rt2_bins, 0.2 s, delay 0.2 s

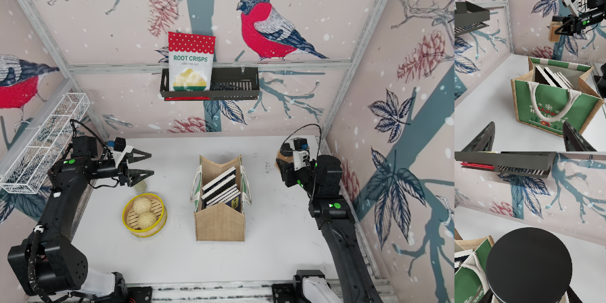R 342 -255 312, 89 34 -30, 36 -93 1, 48. L 332 194 319, 29 -93 -24, -96 -30 0, 69. Camera -121 -58 912, 64 -1 -77, -2 -100 -1

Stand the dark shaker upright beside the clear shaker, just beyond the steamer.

0 114 167 139 124 130 181 155 116 94 152 137 127 108 62
